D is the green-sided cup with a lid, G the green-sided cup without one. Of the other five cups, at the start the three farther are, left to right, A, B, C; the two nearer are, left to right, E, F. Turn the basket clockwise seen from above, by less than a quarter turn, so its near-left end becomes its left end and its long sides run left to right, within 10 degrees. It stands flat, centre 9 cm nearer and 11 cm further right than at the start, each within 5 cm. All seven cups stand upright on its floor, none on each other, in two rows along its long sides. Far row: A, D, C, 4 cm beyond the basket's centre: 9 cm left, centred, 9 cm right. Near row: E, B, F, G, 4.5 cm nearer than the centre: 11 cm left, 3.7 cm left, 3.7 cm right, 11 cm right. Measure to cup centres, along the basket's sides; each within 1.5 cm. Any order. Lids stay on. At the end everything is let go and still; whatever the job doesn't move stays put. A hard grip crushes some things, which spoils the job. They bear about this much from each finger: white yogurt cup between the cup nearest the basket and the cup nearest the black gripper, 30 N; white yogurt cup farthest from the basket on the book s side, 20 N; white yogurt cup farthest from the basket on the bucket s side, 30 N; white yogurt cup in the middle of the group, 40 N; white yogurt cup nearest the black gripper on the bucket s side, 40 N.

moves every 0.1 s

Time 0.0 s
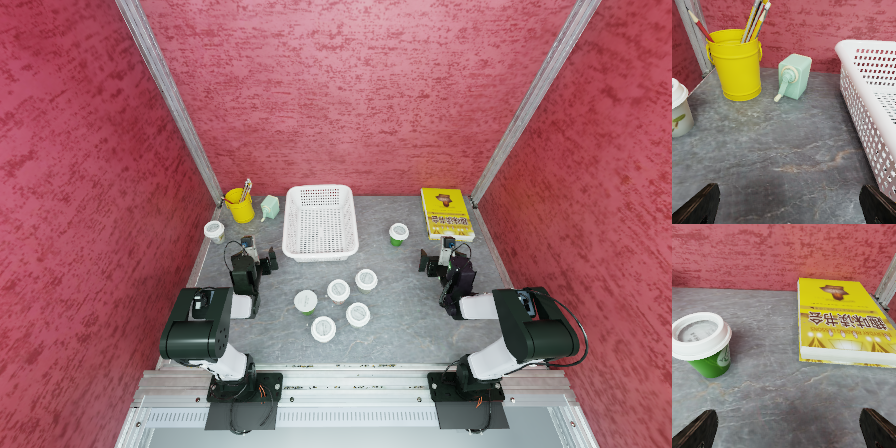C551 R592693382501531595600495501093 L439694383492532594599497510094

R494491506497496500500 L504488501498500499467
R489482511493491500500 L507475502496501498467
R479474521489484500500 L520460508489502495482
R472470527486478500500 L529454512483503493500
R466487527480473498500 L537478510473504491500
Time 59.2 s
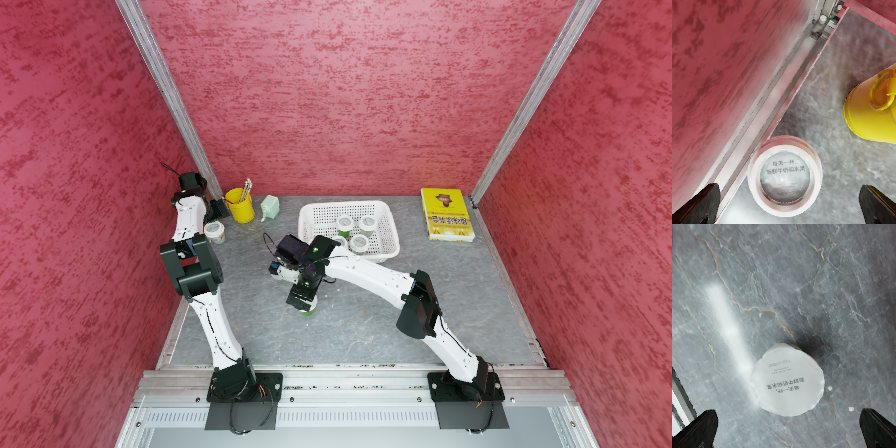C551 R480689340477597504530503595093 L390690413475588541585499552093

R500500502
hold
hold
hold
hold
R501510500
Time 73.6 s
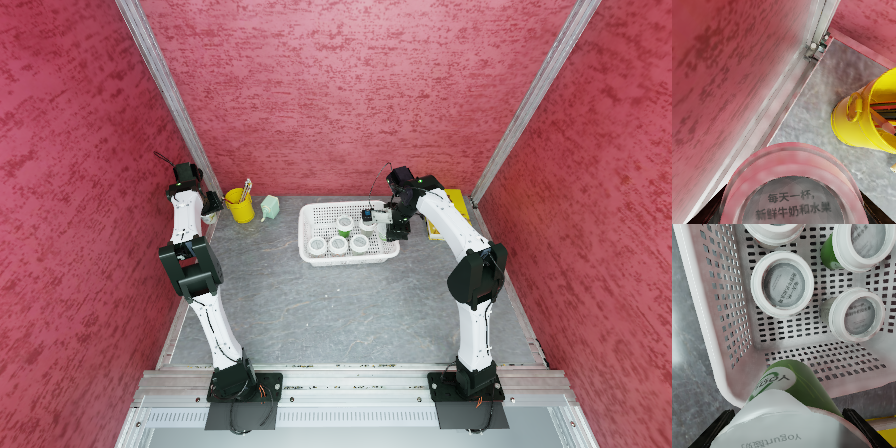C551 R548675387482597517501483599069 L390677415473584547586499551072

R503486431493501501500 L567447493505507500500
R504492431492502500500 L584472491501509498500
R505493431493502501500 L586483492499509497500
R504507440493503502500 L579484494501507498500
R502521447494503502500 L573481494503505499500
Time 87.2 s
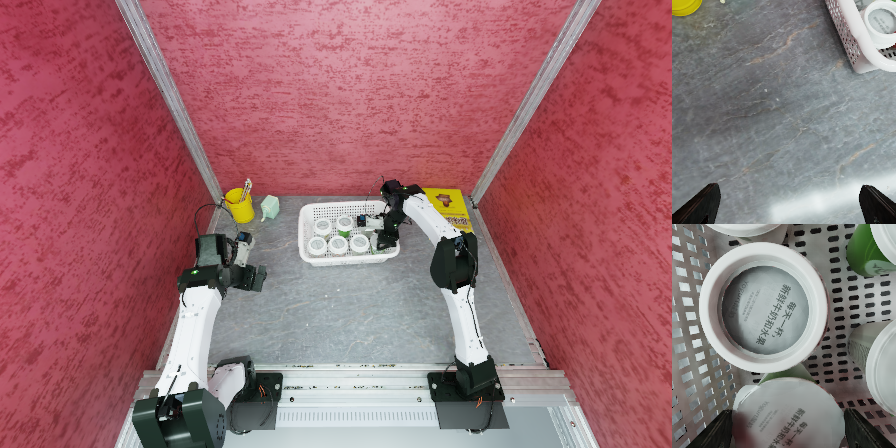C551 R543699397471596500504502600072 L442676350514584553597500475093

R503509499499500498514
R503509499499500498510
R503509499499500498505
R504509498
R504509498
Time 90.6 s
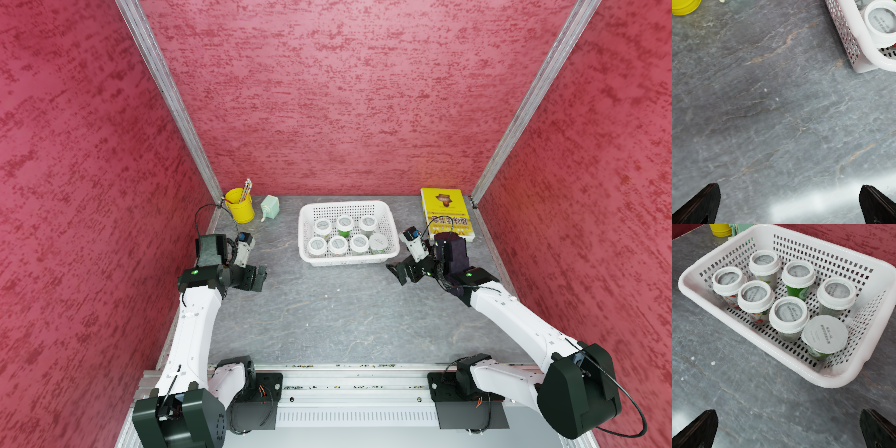C551 R552674363445558560575504566093 L442676350514584553597500475093

R501494503505504501500
R501494503505504501500
R501494503505503501500
R501494503505503501500
R501494503505503501500
R501494503505503501500
R501494503505503501500
R501494503505503501500
R501495502504503501500
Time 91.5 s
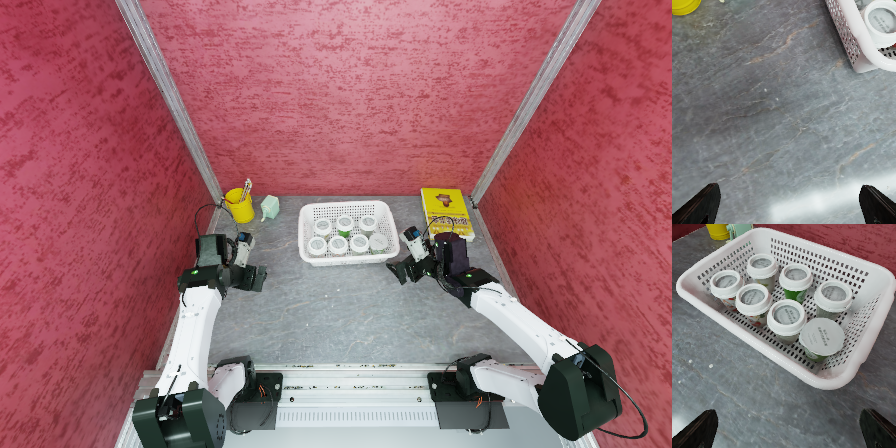C551 R552673364445556562576502565093 L442676350514584553597500475093

R500497501503502501500
R500498501
hold
hold
hold
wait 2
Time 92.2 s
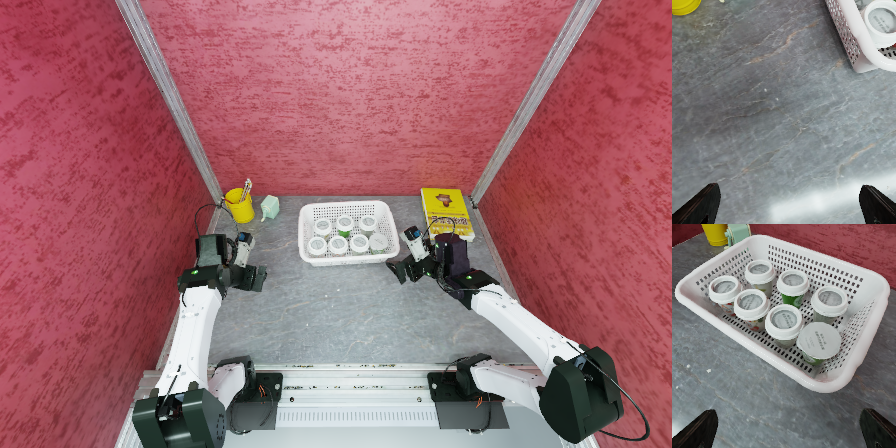C551 R552672364446555564577501564093 L442676350514584553597500475093

hold
hold
hold
hold
hold
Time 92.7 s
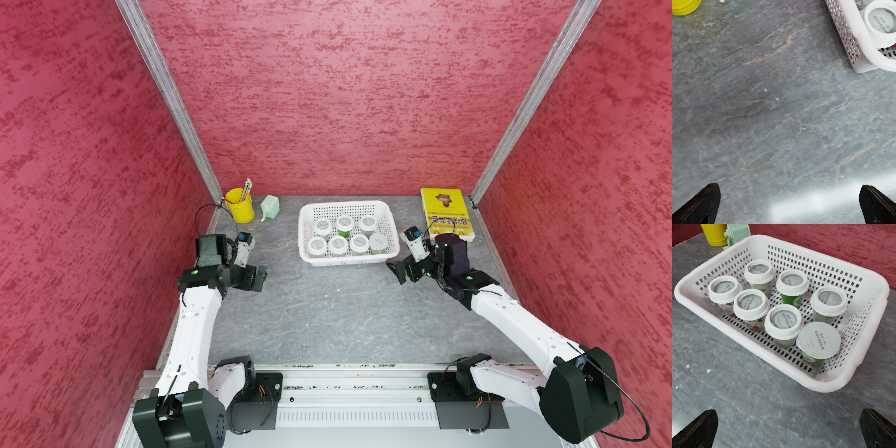C551 R552672364446555564577501564093 L442676350514584553597500475093

hold
hold
hold
hold
hold
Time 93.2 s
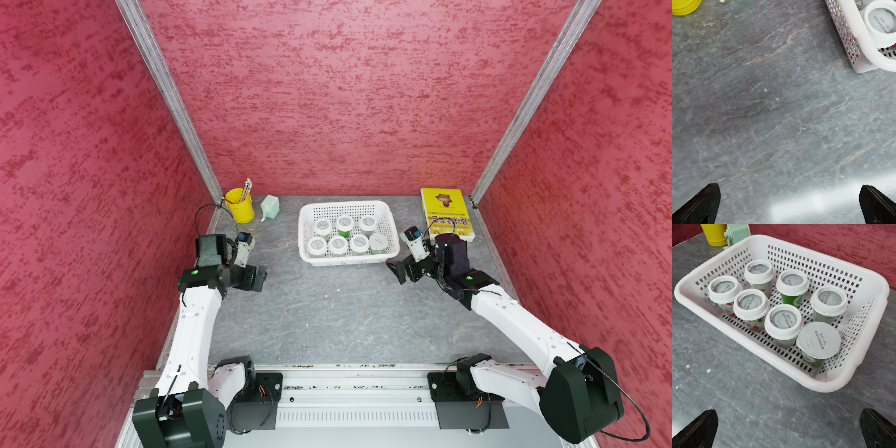C551 R552672364446555564577501564093 L442676350514584553597500475093

done
